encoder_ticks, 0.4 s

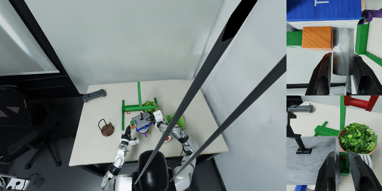R joints -70 -46 28 -10 102 50 -48, 380 -34 231, 82 40 -42, 42 -91 -4, 18. L joints -10 36 -15 -33 58 19 -23, 341 123 160, 97 -24 -8, -8 -3 -100, 25. Camera -59 41 1023, 62 -3 -78, -6 -100 -1
1255,1529,2367,1935,3214,2622,1500,18,1929,2462,1875,1677,2709,2265,1792,25

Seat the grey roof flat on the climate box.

1267,1516,2330,1901,3256,2648,1464,19,1930,2462,1874,1677,2709,2266,1790,0
